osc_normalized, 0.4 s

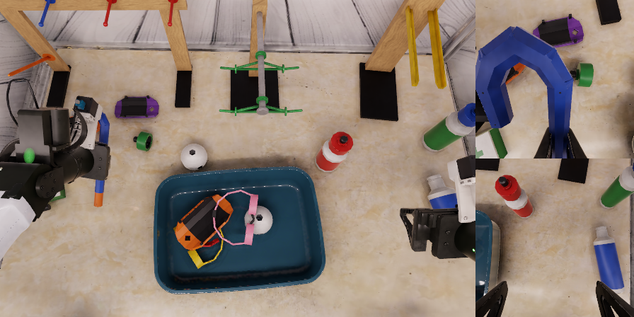R 255 -332 218, 53 6 -85, 7 -100 -2, 93. L 389 291 125, 52 -3 -85, -14 -99 -5, 16. Camera 154 -4 754, 34 1 -94, 2 -100 0

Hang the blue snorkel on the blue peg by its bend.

[0.000, 0.000, 0.000, 0.000, 0.000, 0.000, -1.00, 0.207, 0.104, 0.090, 0.001, -0.306, 0.004, 0.98]
